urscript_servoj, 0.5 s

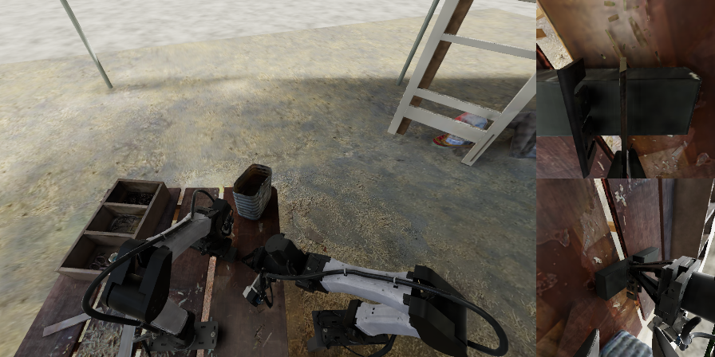R joints 58 73 36 -1 -9 -97, 173 61 135, 28 75 -60, 21 56 80, 37. L joints -19 91 55 -55 0 4, 242 179 55, -1 1 -100, -38 -92 -1, 3. Camera -91 14 849, 66 -3 -75, -3 -100 1
servoj([1.0060, 1.2723, 0.6216, -0.0148, -0.1553, -1.6901]) # right
rq_move(152) # right
servoj([-0.3295, 1.5966, 0.9646, -0.9628, -0.0007, 0.0658]) # left
rq_move(246) # left

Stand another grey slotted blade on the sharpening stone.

rq_move(149) # right
servoj([-0.3241, 1.6075, 0.9489, -0.9355, 0.0091, 0.0587]) # left
rq_move(255) # left
